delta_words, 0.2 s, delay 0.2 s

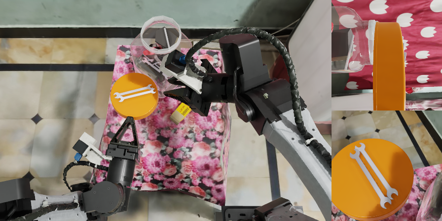R 6 597 251, -80 55 24, 30 1 96, 28. L -90 662 191, 15 -3 99, 1 -100 -3, 19. Camera 919, -1 95 32, 100 1 0

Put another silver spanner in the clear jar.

R left 16 down 2 away 12 tipaway 3 cw 2 tipleft 3 open 1 L right 0 close 19
